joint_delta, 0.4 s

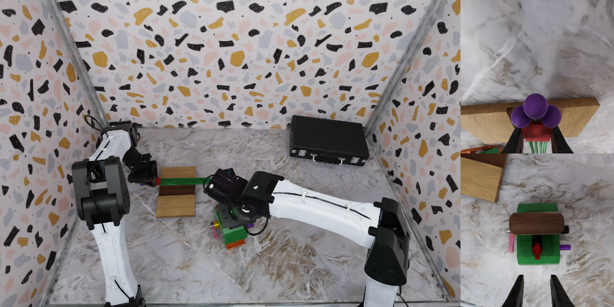R joints 63 109 97 -61 16 42, 245 48 160, 38 12 -92, 30 -96 0, 28. L joints 9 129 106 -66 13 -83, 438 326 51, 6 -24 -97, 100 3 5, 28. Camera -136 88 848, 66 -4 -75, -2 -100 3

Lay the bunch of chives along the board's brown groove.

R500500500500500500501 L503509501467509498499
